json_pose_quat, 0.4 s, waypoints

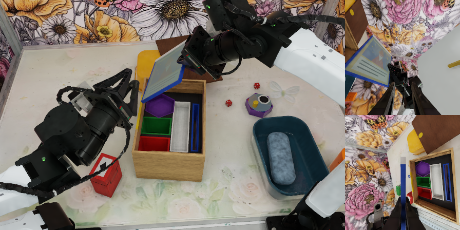R 303 -12 315, 49 57 -66, -20 -67 -72, 7. L 226 105 342, 85 -51 15, 3 34 94, 32. Camera -240 47 813, 61 -4 -79, -6 -100 0
{"right": {"position": [0.303, -0.012, 0.315], "rotation": [0.359, -0.892, 0.191, -0.196], "gripper": 0.007}, "left": {"position": [0.226, 0.105, 0.342], "rotation": [0.710, 0.510, 0.405, 0.267], "gripper": 0.032}}

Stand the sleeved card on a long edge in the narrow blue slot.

{"right": {"position": [0.287, -0.030, 0.287], "rotation": [0.153, -0.946, 0.156, -0.238], "gripper": 0.000}, "left": {"position": [0.234, 0.102, 0.347], "rotation": [0.713, 0.507, 0.406, 0.264], "gripper": 0.033}}
